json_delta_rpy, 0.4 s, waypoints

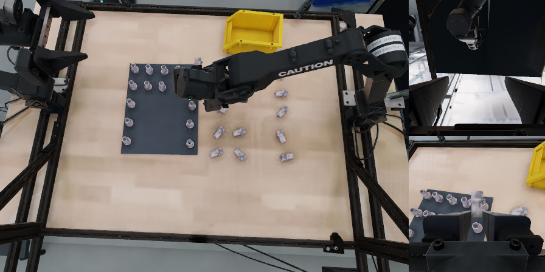R 72 17 131, 63 35 -69, 28 -93 -22, 15. L 0 223 362, 0 -100 -4, 100 0 1, 80. Camera -296 -3 768, 28 0 -96, 4 -100 1

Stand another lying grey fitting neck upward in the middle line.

{"right": {"position": {"x": -12.8, "y": 31.6, "z": -6.5}, "rotation": {"roll": 19.1, "pitch": 11.7, "yaw": -13.4}, "grip": 0.00}, "left": {"position": {"x": 0.0, "y": 0.0, "z": -0.2}}}
